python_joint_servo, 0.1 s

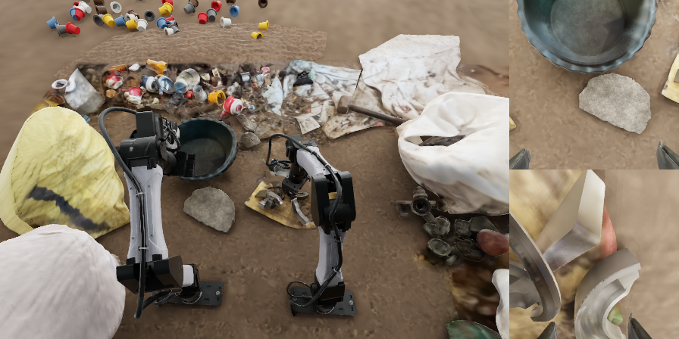R joints 13 120 92 -63 0 -45, 382 -120 40, -1 1 -100, 85 -52 -2, 48. L joints 12 78 99 -84 6 10, 280 253 306, 47 0 -88, 1 -100 1, 92. Camera -164 -3 964, 56 3 -82, 7 -100 0
right.servo_j([0.223, 2.090, 1.597, -1.091, -0.008, -0.792])
right.gripper.move(0.048)
left.servo_j([0.210, 1.366, 1.735, -1.467, 0.108, 0.181])
left.gripper.move(0.092)

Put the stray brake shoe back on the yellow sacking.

right.servo_j([0.229, 2.115, 1.606, -1.096, 0.004, -0.786])
right.gripper.move(0.041)
